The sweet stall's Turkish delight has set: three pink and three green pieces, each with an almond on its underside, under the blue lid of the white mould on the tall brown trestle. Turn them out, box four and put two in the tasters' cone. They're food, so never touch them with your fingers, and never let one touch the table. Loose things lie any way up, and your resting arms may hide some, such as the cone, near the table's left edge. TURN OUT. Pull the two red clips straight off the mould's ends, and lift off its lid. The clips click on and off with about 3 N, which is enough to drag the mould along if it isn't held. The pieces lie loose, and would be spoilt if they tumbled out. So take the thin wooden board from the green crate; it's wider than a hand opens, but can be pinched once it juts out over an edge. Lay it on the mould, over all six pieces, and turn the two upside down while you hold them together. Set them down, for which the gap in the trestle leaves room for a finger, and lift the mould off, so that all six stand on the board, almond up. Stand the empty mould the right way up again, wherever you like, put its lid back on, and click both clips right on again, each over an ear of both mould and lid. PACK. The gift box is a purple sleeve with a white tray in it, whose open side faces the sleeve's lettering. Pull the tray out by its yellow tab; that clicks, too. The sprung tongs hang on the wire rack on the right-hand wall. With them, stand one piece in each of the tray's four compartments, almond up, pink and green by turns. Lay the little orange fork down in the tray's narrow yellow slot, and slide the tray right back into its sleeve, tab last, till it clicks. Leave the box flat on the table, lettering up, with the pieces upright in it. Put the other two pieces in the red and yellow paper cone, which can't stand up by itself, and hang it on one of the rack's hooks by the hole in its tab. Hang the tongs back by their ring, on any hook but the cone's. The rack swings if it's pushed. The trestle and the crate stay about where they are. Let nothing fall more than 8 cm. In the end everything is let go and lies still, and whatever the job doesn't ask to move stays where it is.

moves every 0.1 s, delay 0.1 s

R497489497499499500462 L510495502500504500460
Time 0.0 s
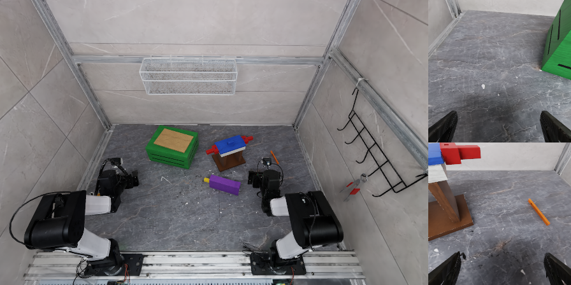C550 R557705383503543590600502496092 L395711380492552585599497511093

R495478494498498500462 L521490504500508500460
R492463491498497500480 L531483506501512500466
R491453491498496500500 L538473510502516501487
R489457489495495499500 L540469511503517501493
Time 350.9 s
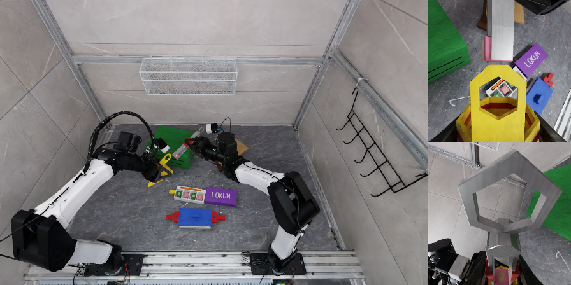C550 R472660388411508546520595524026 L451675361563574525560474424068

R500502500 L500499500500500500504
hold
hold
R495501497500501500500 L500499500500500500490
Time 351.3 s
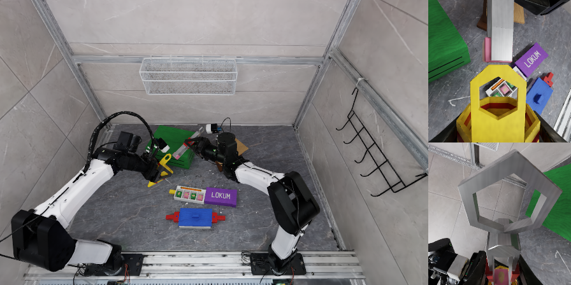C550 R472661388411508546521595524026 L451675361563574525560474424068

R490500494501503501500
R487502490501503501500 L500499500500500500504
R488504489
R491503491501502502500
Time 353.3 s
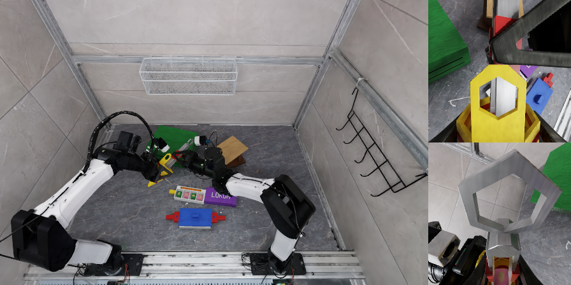C550 R461666376412507546521594526026 L451675362563573525560474424068

R499506501497500501500
R499506501 L500500500500500500504
R499505501
R499504501
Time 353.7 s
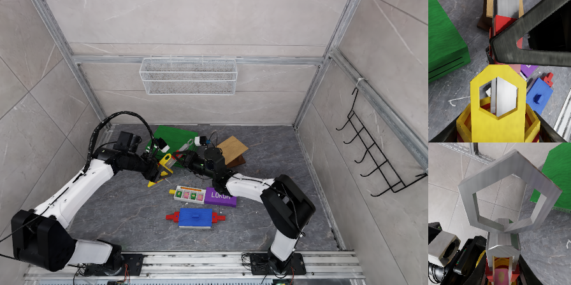C550 R461666375412507546521595524026 L451675362563573525560474424068

R499505501 L500500500500500500490
R499505501
R500503500 L500500500500500500504
hold
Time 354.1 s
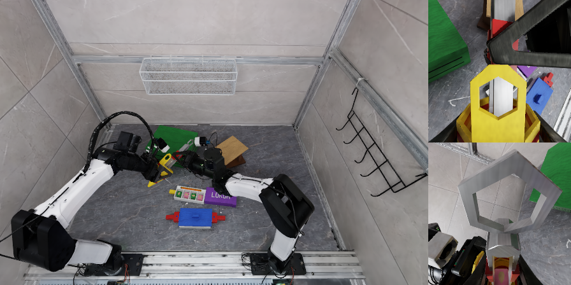C550 R461667376412508546520595523026 L451675362563573525560474424067

hold
L500500500500500500490
hold
R500499500500500500514 L500500500500500500504
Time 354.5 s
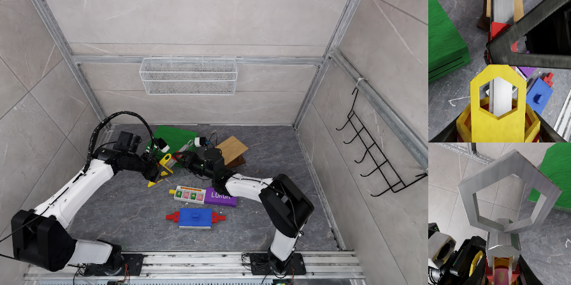C550 R461668376412508546521595523026 L451675362563573525560474424067

hold
R500499500500500500496
R500499500500500500490 L500500500500500500490
R500499500500500500495
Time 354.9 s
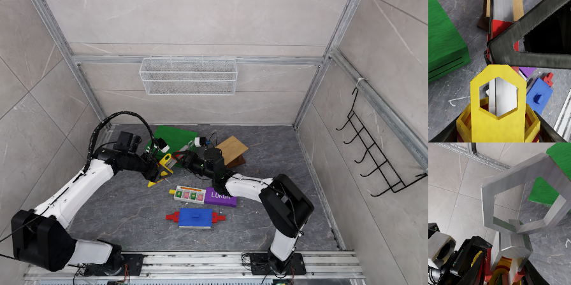C550 R461668376412508546521595523033 L451675362563573525560474424068

L500500500500500500504
hold
hold
L500500500500500500490
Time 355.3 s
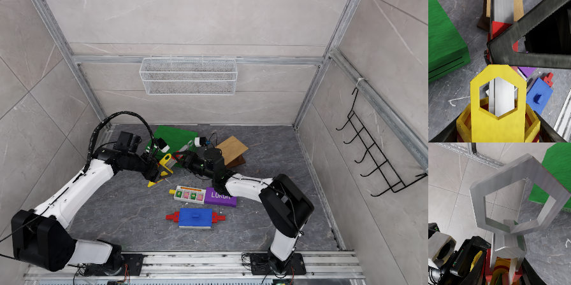C550 R461668376412508546521595523031 L451675362563573525560474424068

hold
L500500500500500500504
hold
hold
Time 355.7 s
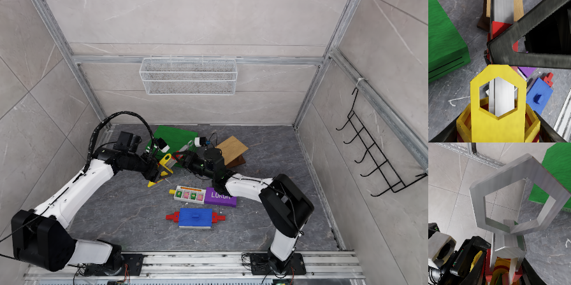C550 R461668376412508546521595523031 L451675362563573525560474424068

L500500500500500500490
R505499503500499499500
R509499506499498498500 L500500500500500500504
R508499506
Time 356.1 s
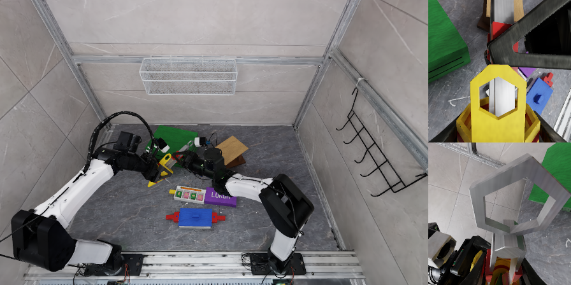C550 R461668375411508545520595523031 L451675362563573525560474424067

R509496508
R507492507 L500500500500500500490
R506489506
R507484508503501501500 L500500500500500500504
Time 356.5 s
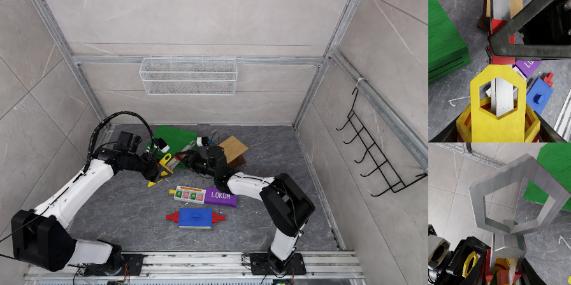C550 R463670377411511544522595520031 L451675362563573525560474424067

R507480510504502502500
R505481508505501502500
R503481506504501502500 L500500500500500500490
R502483504504500501500
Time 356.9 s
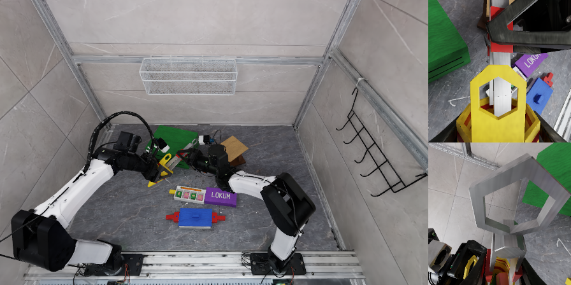C550 R465669379412511546522595520031 L451675362563573525560474424068

R501484502504500501500 L500500500500500500504
R501484502504500501500
R502485502504500501500
R502486502503500501500 L500500500500500500490
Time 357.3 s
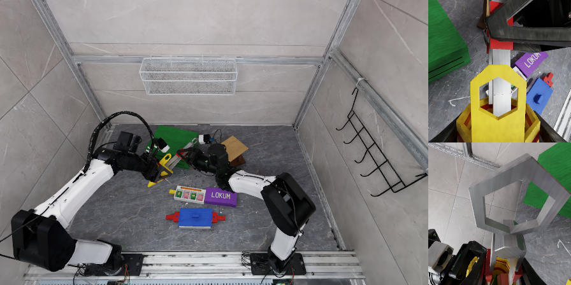C550 R465668380412510546522595521031 L451675362563573525560474424068

R502490501
R501495501 L500500500500500500504
hold
R500503500
